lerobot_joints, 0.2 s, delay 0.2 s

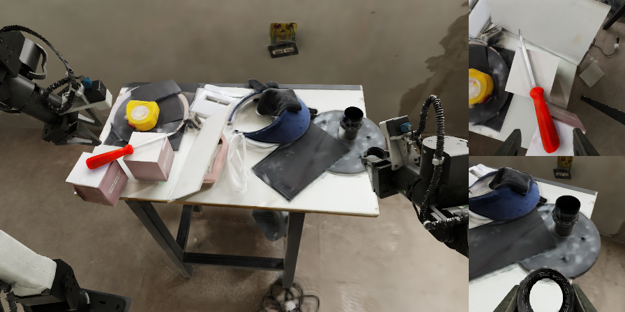R joints 18 81 34 16 -7 -5, 369 -213 122, 77 39 -51, 46 -89 1, 44. L joints 16 93 88 -81 29 88, 308 363 205, 20 -45 -87, -95 -31 -5, 46. Camera -58 -43 710, 55 17 -82, 18 -98 -9
{"right_j1.pos": 18.3, "right_j2.pos": 81.3, "right_j3.pos": 33.9, "right_j4.pos": 16.4, "right_j5.pos": -7.4, "right_j6.pos": -4.7, "right_grip.pos": 47, "left_j1.pos": 16.3, "left_j2.pos": 92.7, "left_j3.pos": 87.7, "left_j4.pos": -81.0, "left_j5.pos": 29.3, "left_j6.pos": 87.8, "left_grip.pos": 49}

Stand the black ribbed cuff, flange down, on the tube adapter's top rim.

{"right_j1.pos": 21.3, "right_j2.pos": 95.7, "right_j3.pos": 50.7, "right_j4.pos": 11.8, "right_j5.pos": -0.2, "right_j6.pos": 0.0, "right_grip.pos": 43, "left_j1.pos": 16.3, "left_j2.pos": 94.8, "left_j3.pos": 89.4, "left_j4.pos": -84.7, "left_j5.pos": 31.8, "left_j6.pos": 90.5, "left_grip.pos": 50}
